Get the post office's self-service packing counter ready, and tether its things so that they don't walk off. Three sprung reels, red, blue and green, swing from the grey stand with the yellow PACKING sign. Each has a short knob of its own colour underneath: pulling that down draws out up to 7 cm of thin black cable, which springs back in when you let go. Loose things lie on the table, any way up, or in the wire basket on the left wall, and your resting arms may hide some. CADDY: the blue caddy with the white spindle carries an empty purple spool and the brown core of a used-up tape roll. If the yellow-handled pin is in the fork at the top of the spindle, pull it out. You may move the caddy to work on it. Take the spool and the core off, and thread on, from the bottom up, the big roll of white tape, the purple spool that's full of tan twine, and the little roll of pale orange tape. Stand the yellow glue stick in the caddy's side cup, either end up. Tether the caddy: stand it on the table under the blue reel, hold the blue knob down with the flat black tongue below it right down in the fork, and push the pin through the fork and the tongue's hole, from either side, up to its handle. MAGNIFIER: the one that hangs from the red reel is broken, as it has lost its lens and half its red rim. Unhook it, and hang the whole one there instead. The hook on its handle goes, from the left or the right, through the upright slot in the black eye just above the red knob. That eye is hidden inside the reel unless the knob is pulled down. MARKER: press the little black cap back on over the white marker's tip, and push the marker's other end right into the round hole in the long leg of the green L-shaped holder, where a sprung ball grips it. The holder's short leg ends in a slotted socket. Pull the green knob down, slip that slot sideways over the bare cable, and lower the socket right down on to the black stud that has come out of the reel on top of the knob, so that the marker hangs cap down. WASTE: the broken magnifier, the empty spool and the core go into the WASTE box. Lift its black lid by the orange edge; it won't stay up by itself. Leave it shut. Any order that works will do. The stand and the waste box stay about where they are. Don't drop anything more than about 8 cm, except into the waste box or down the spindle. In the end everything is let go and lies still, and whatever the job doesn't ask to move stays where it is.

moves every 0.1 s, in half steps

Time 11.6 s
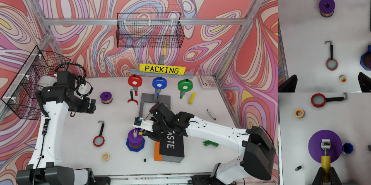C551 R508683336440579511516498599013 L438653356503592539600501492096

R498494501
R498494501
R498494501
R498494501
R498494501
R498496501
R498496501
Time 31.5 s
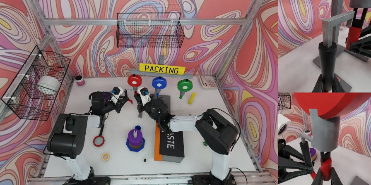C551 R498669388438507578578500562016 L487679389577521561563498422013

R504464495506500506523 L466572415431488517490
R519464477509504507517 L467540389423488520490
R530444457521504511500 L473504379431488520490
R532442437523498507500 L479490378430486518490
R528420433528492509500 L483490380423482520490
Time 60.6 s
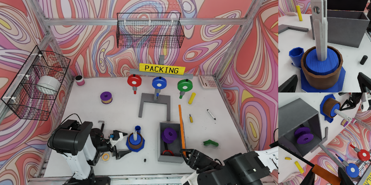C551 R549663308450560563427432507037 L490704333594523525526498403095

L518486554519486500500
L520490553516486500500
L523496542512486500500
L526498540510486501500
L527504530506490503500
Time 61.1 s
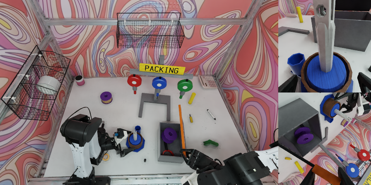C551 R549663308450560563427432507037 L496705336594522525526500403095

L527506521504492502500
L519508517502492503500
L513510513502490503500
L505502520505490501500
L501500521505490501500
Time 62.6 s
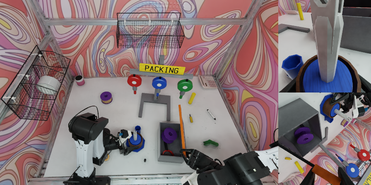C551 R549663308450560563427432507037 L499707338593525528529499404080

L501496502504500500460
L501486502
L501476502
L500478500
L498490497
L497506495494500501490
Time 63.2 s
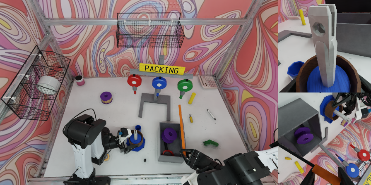C551 R549663308450560563427432507037 L500703339593522529529504404080

L498510492492500502490
L498510492492502502490
L498510492492502502490
L498508492492502502490
L499504494
L500502496
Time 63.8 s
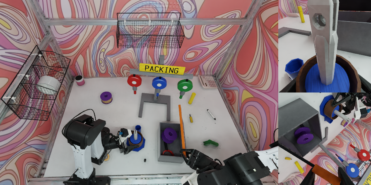C551 R549663308450560563427432507037 L499704338593524529529501404080

L500500496
L500500496
hold
L501498497
L501498497
L501498497
L501498497
L501498497
hold
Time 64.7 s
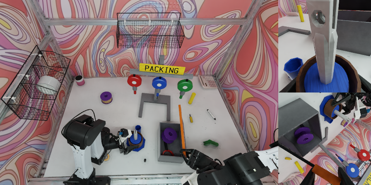C551 R549663308450560563427432507037 L499705338593525528529500404080

hold
L499498494494500501490
L498498489489500504490
L502484499490500503490
L503476510494498501490
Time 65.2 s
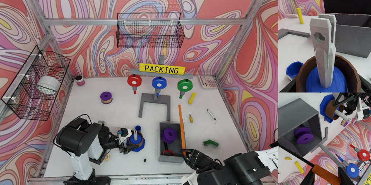C551 R549663308450560563427432507037 L499701337593524527528500404080

L503478512495498503490
L502478515495496503490
L501478513493496504490
L500478512493496504490
L500480512493496504490
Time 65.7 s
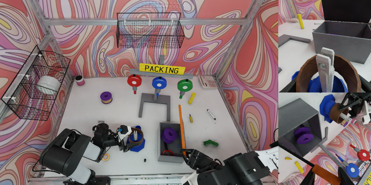C551 R549663308450560563427432507037 L500694338594523526527501404080

L499480510493496504490
L500480512493496504490
L500476512495494503490
L501474513495494503490
L500472512495494503490
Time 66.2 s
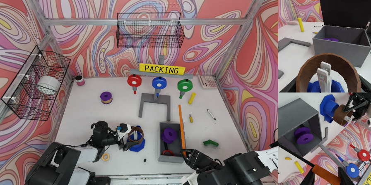C551 R549663308450560563427432507037 L500689337594523526526501403080

L499472514495494503490
L499472514493494504490
L499472514493494504490
L500472512493494504490
L500468512493494504490
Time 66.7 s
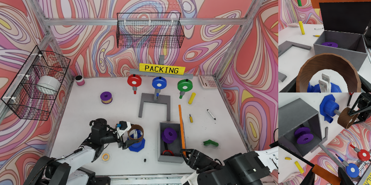C551 R549663308450560563427432507037 L500682337594523526526501403080

L497466511491494505490
L498458513493494504490
L497452511493494504490
L500444512498494504490
L500436512501494502490
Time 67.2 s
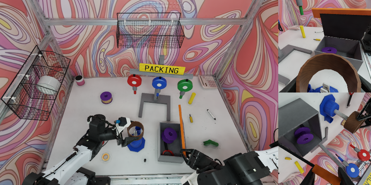C551 R549663308450560563427432507037 L500672337594523526526501403080

L499454510
L496474509499494503490
L496494509495494503490
L497496511497494502490
L500490512
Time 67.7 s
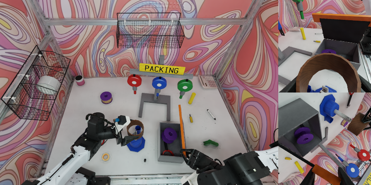C551 R549663308450560563427432507037 L500669336594523525526500403080

L501488513
L501488513
L499488514501494502490
L498490513501494502490
L499498510
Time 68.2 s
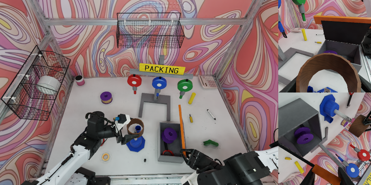C551 R549663308450560563427432507037 L500667337593523527527501404080

L499504505
L499504503
hold
hold
hold
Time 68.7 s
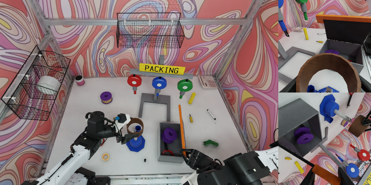C551 R549663308450560563427432507037 L499667338593524529529501404080

hold
L530484508502498499490
L561468513505496497490
L604460499508506493490
L626456489512512488490
L635478476510516489490
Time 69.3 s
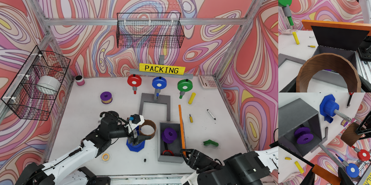C551 R549663308450560563427432507037 L517666334595525519519500402080

L633498470507516489490
L619520474505514492490
L607532476505512492490
L582534486504510495490
L566534486502508496490
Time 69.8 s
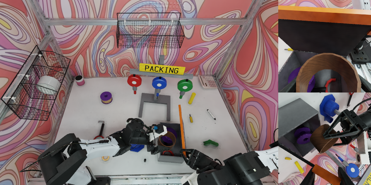C551 R549663308450560563427432507037 L537678326595530505507495400080

L545514494503504494490
L534498494505504492490
L521482499507502491490
L514476504508500490490
L509478504507500491517
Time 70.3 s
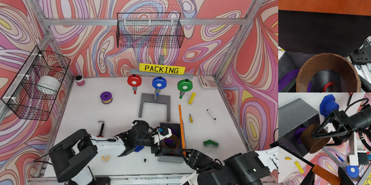C551 R549663308450560563427432507037 L542682324595531502504494400081

L508482502507500491517
L507484500505500492515
L507484500505500492500
L505490501504500495500
L503494501
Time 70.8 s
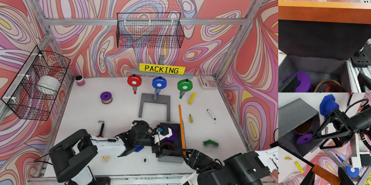C551 R549663308450560563427432507037 L543680325596528503504496400095

hold
hold
hold
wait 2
L475496489493508509500
L451486476490514518500
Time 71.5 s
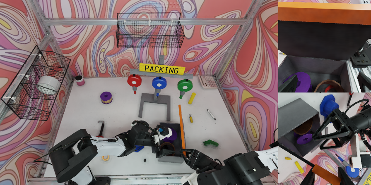C551 R549663308450560563427432507037 L542680324595530502503495400095

L427454478489514513500
L412422485496512505500
R476496495496496498500 L412424492498508501500
R454492492492492495500 L416440492497506502500
R445496493492492491500 L430458495495504503500
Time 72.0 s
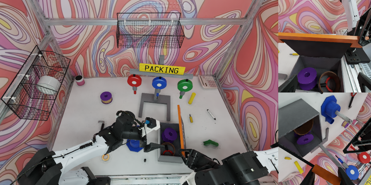C551 R548664308453563562424436507037 L528663326596527503504497400095

R444498496492494491500 L440464501495500503500
R447498497492496495500 L461476500497500502500
R450496497494498497500 L477486497
R451496499495500499500 L488498491497506502500
R449496500496500500500 L492502491497506502500
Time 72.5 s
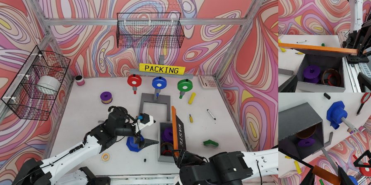C551 R542667308462570560415448507037 L522658328596527505506497400095

R450498502496500500500 L492502491
R450498502496500500500 L492502491
R451498503497500502500 L493502492
R449498504497502502500 L493502492
R450500506498502501500 L493500492
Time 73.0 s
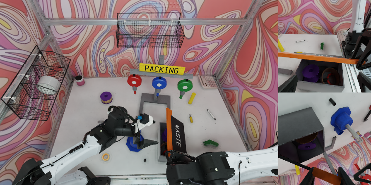C551 R536672308470576558409459508037 L522659327596528503505496400095

R452500505498502501500 L496498493
R453500507499502503500 L498496497
R453502507499502503500 L499494498
R451504508499504503500 L500496500
R452504510500504500500
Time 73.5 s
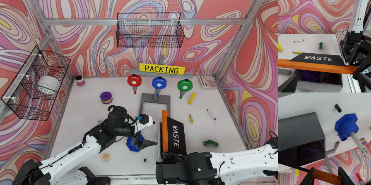C551 R533678309480580556405470508038 L521658327596528502503496400095

R455506510500504500500
R458506511500504500500
R460508512502504499500
R463510512502504496500
R466510513505506497500
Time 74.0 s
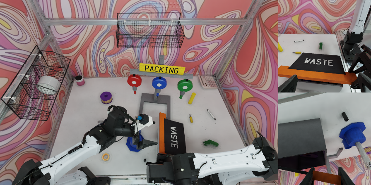C551 R530684309490584554402483508037 L521658327596528502503496400095

R468510517505506497500
R468512517507506496500
R468514517507506496500
R473520514508506493500
R477524516508504493500
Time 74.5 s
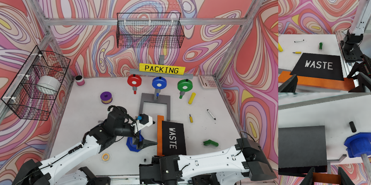C551 R528692308502585553401496509037 L521658327596528502503496400095

R481520516509504495500
R481516516510504497500
R481502516510502501500
R481496516509502504500
R484496516509502504500
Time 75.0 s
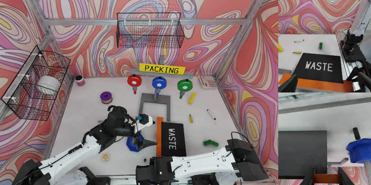C551 R528695308506585553400501510036 L521658327596528502503496400095

R484496516509502504500
R484496516509502504521
R483496515509502504521
R485492518509502504512
R490486518511502503500
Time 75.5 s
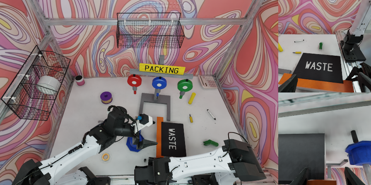C551 R526696308505585553401500511057 L521658327596528502503496400095

R494484517511500503500
R499488514510500501500
R511466491506502499500
R519442470504506500500
R512436461502502499500
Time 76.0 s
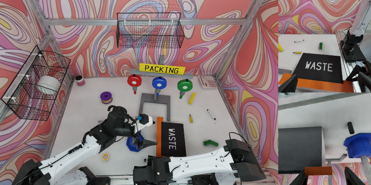C551 R525691308505583556401497513057 L521658327596528502503496400095

R506442455501496497500
R505458469
R508472482
R515486491500498493500
R517494493500498493500
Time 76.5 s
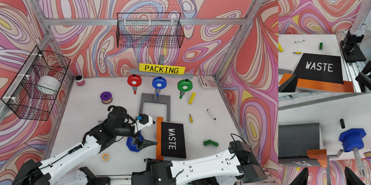C551 R524685304503582557401495512057 L521658327596527502504496400095

R514498492499498494500
R511498491499498494500
R511498491499498494500
R511498491499496494500
R509500492
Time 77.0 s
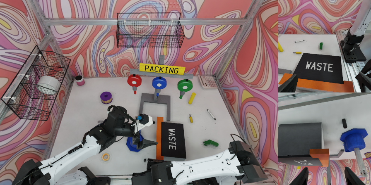C551 R524684304504582557401497511057 L521658327596527502504496400095

R506500494
R505500497
hold
hold
hold
hold
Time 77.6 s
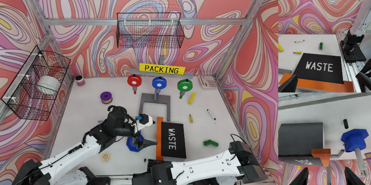C551 R525684303505582557401498511057 L521658327596527502504496400095

R513500506493514516500 L489528504483482519460
R525498515490530529500 L476556510464464537460
R543490526485540541500 L462556511456454547467
R547482533484548547500 L457544509457452549488
R548480534483550550500 L452540510458452550494
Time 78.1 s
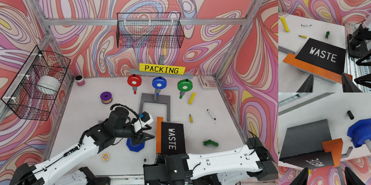C551 R533681307500586551405483528057 L518663329588546515525483405045

R545480534481550551500 L450544509455452554500
R543482533479550552500 L446546506454450555500
R541482534480550553500 L444548503454450555500
R535482532480548553500 L441548498455450557500
R531482533479548554500 L438544497456450556500
